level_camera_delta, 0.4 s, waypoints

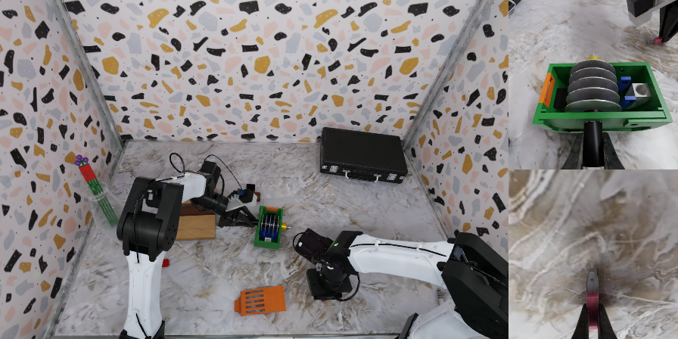R 209 828 292, 1 100 0, 99 -1 11, 8. L 13 795 492, 85 51 -13, -15 -1 -99, 18. Camera 848, 2 75 66, 100 -3 0

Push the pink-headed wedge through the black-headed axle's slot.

R441443563501514501492 L500500500500500500495
